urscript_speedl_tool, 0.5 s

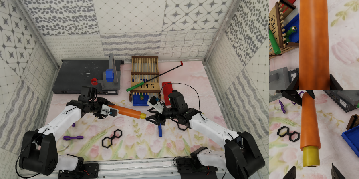R 63 795 377, -82 53 19, 34 19 92, 55. L -145 809 429, 61 72 32, -24 56 -79, 42. Camera 928, -2 82 57, 100 2 0

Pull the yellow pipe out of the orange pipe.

speedl(in_tool([-0.001, 0.000, 0.000, 0.00, 0.01, 0.01]), a=5) # right
rq_move(98) # right
speedl(in_tool([0.000, 0.000, 0.000, 0.00, 0.00, 0.00]), a=5) # left
rq_move(255) # left
